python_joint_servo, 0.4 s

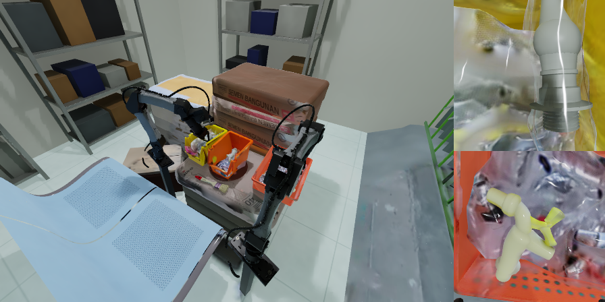R joints 11 110 113 -92 -10 -107, 345 -305 189, -2 17 -98, 89 46 6, 81. L joints -50 76 62 -53 -13 -50, 221 191 146, 41 -15 -90, 0 -99 16, 47. Camera -290 -566 841, 50 56 -66, 74 -67 0
right.servo_j([0.191, 1.927, 1.974, -1.605, -0.175, -1.865])
right.gripper.move(0.081)
left.servo_j([-0.878, 1.333, 1.090, -0.933, -0.223, -0.865])
left.gripper.move(0.047)

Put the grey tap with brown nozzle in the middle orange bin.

right.gripper.move(0.082)
left.servo_j([-0.861, 1.373, 1.082, -0.872, -0.199, -0.842])
left.gripper.move(0.046)
